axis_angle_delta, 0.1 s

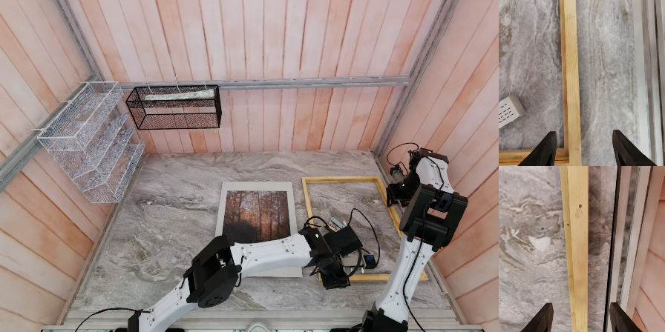R 422 -527 44, 6 1 -100, -1 -100 -1, 50. L 157 -251 52, -2 -46 -89, -100 1 1, 50. Camera -123 -7 828, 70 3 -72, 1 -100 -3

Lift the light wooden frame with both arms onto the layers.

right position: -0.2 0.0 -1.8; rotation: 0.10 0.96 -0.27 0.3; gripper: 5.0
left position: 0.5 0.2 -2.5; rotation: 0.84 -0.28 0.46 1.2; gripper: 5.0
